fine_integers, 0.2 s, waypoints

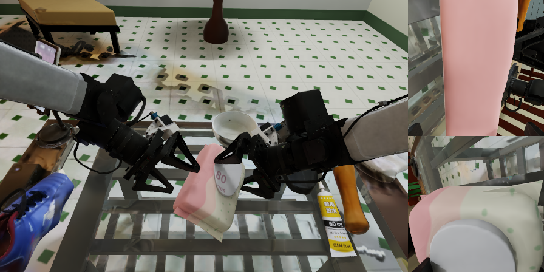R 293 -83 64, 24 75 -62, -22 -58 -78, 81. L 262 21 90, -22 -80 -56, -12 -55 83, 94. Camera -34 -2 480, 72 -5 -69, -4 -100 3
29335,-8301,6376,-22144,3788,-1552,8107,26173,2126,8975,21597,-2601,-1728,9383

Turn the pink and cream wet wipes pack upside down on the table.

28777,-8262,5963,-22005,3455,-1471,7628,27382,2400,9658,21731,-2724,-1058,9422
